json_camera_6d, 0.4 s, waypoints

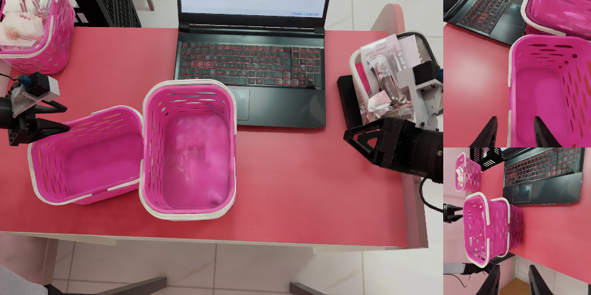R 205 -13 563, -57 -19 80, 78 17 60, 33. L -316 -57 742, 71 5 71, 29 89 -34, 41. Camera 845, -4 -28 -96
{"right": {"position": [0.205, -0.013, 0.563], "rotation": [0.248, -0.967, -0.052, 0.783, 0.168, 0.599], "gripper": 0.033}, "left": {"position": [-0.316, -0.057, 0.742], "rotation": [0.648, -0.445, -0.618, 0.287, 0.894, -0.344], "gripper": 0.041}}

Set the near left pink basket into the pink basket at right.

{"right": {"position": [0.205, -0.013, 0.563], "rotation": [0.248, -0.967, -0.051, 0.782, 0.169, 0.599], "gripper": 0.034}, "left": {"position": [-0.316, -0.061, 0.746], "rotation": [0.638, -0.441, -0.631, 0.285, 0.897, -0.339], "gripper": 0.042}}
